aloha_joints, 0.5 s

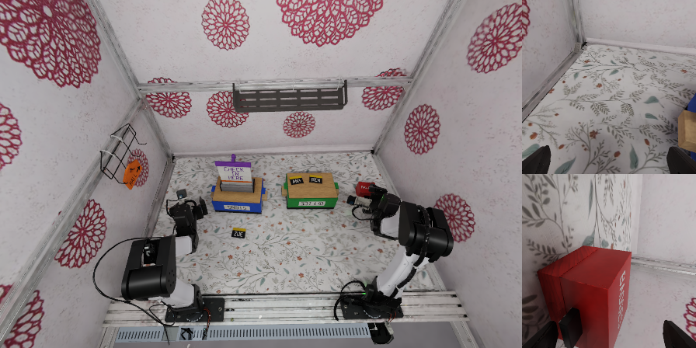R joints -20 108 34 50 -9 -93, 434 -430 59, 91 -16 -38, 37 -7 93, 82. L joints 7 89 23 45 -9 -3, 387 375 100, 91 25 -34, 27 -96 -1, 92. Camera -115 52 888, 64 1 -77, -2 -100 -3
[0.127, 1.547, 0.399, 0.793, -0.153, -0.046, 1.00, -0.342, 1.893, 0.602, 0.874, -0.152, -1.616, 0.88]

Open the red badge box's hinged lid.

[0.127, 1.547, 0.399, 0.793, -0.153, -0.046, 1.00, -0.329, 1.900, 0.617, 0.868, -0.132, -1.607, 0.87]
